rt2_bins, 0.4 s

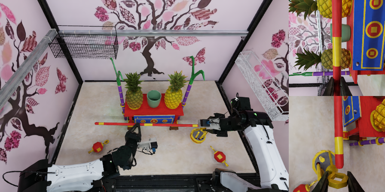R 220 -241 227, 33 51 -80, 93 -3 37, 32. L 221 90 237, 96 -27 -1, 0 3 -100, 11. Camera -118 65 880, 63 -1 -77, -1 -100 0

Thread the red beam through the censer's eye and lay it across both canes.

0 129 133 129 128 128 127 255 128 128 128 128 128 128 255
